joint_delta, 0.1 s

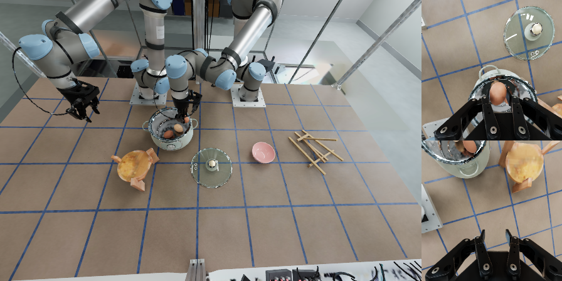R joints 50 -105 120 -111 -87 -114, 402 -510 224, 10 -3 -99, 96 -26 10, 56. L joints -128 -104 -98 -68 90 -114, 366 -83 176, -1 0 -100, 96 -26 -1, 43. Camera 870 11 807, -50 6 -86, 3 100 6

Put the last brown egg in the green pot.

R500500500500500500499 L416430601471504485460
